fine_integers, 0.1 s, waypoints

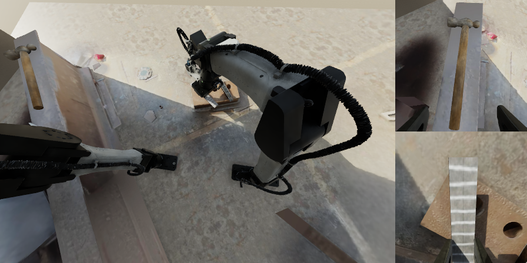R 339 42 89, 9 15 -98, 76 -65 -3, 25. L 187 608 354, 50 51 -70, 69 -72 -3, 77. Camera 57 1 565, 20 9 -98, 13 -99 -6
33925,4196,8915,-27575,-12669,-2185,2482,18654,60757,35385,-24464,-9686,-10161,7653

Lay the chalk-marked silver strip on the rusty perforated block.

35743,3313,7165,-27905,-12369,-2692,0,15535,57555,32925,-25687,-10665,-8570,7686
